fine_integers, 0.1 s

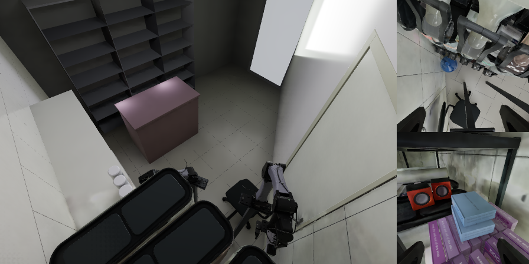R 417 -402 156, 80 59 -8, 59 -80 1, 91. L 278 273 514, 44 -2 -90, -1 -100 1, 92. Camera 554 42 1526, -59 -25 -77, -39 92 0
41712,-40229,15625,-19362,-6431,-17955,9105,27799,27276,51403,30438,-116,7098,9200

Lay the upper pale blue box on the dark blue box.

43582,-41069,15635,-19082,-6206,-17796,9200,27791,27271,51412,30435,-117,7100,9200
